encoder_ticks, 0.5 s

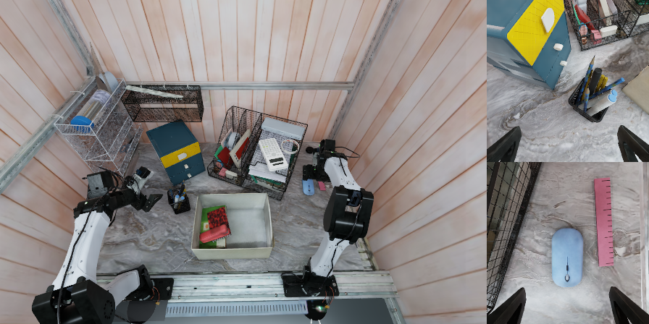R joints -12 106 85 -49 -1 -5, 420 -392 105, 34 -5 -94, -11 -99 1, 84. L joints 16 62 54 -40 34 44, 305 298 206, 68 -38 -63, -59 -79 -16, 96. Camera -120 -55 886, 63 -1 -77, -2 -100 0
1911,3255,3021,1493,2035,1986,84,2234,2759,2661,1590,2431,2548,96

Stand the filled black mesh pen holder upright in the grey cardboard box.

1911,3255,3021,1493,2035,1986,85,2254,3085,2908,1255,2478,3007,97
